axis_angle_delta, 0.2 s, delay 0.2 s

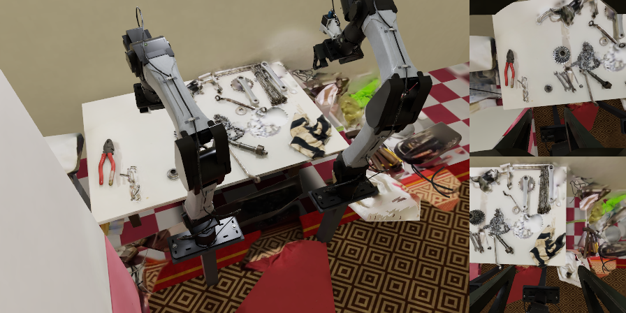R 275 -270 299, 46 3 -89, 2 -100 -2, 92. L 267 259 283, 42 -3 -91, -10 -100 -2, 49. Camera -441 303 856, 62 -23 -75, -35 -94 0

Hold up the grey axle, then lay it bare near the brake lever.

left position: 0.0 -4.4 -2.8; rotation: 0.26 0.03 -0.97 21.7; gripper: 4.4
